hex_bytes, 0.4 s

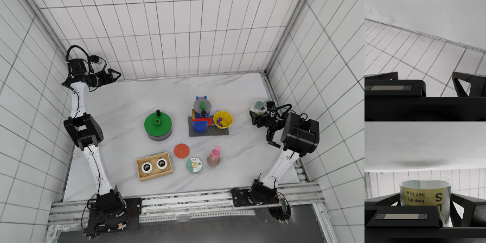R 388 882 576, -35 27 90, -94 -5 -35, 73. L -380 757 720, 52 53 67, -82 53 22, 95. Camera 933, -2 86 50, 100 2 0

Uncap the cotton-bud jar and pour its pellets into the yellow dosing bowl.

87C81380E7EC83683645E7FB7FD800800800800000
